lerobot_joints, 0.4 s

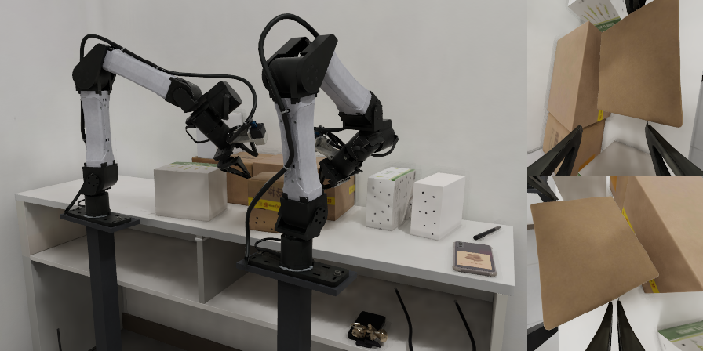R joints -10 81 50 -53 -46 -90, 258 -232 118, 20 70 -69, 98 -17 11, 4. L joints -68 90 66 -27 -24 25, 217 -45 164, 60 -37 -71, -80 -22 -56, 76. Camera -722 -716 370, 81 54 -20, 56 -83 0
{"right_j1.pos": -9.7, "right_j2.pos": 81.3, "right_j3.pos": 50.0, "right_j4.pos": -52.6, "right_j5.pos": -46.0, "right_j6.pos": -89.9, "right_grip.pos": 4, "left_j1.pos": -68.4, "left_j2.pos": 90.1, "left_j3.pos": 65.7, "left_j4.pos": -27.3, "left_j5.pos": -24.4, "left_j6.pos": 24.6, "left_grip.pos": 83}

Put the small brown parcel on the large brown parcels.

{"right_j1.pos": -11.1, "right_j2.pos": 83.6, "right_j3.pos": 48.7, "right_j4.pos": -50.6, "right_j5.pos": -46.2, "right_j6.pos": -92.0, "right_grip.pos": 4, "left_j1.pos": -68.3, "left_j2.pos": 90.6, "left_j3.pos": 60.2, "left_j4.pos": -25.1, "left_j5.pos": -23.0, "left_j6.pos": 24.9, "left_grip.pos": 82}
